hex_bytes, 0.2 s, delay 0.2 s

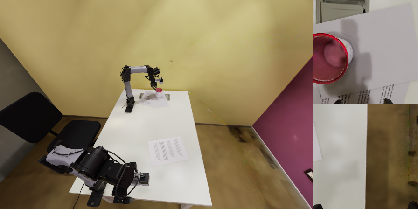R -99 592 137, 44 90 -2, -4 0 -100, 92. L -13 722 1119, 30 95 -2, -4 -1 -100, 45. Camera 898, 0 66 75, 100 0 0

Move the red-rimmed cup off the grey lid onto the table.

8008008008008008000007F67CD8397ED7F980090D
